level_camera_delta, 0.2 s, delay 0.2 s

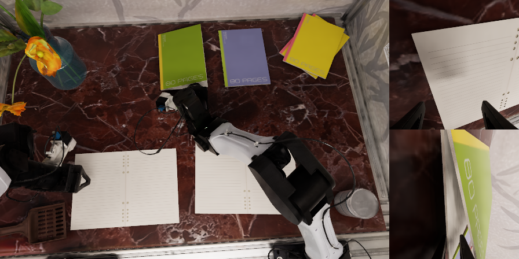R 13 739 351, -5 50 86, -4 -86 50, 17. L -309 710 59, 27 96 -2, 96 -27 -4, 71. Camera 758, 2 96 28, 100 -2 0

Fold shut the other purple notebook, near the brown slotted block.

R510479447475506502513 L500500500500500500501
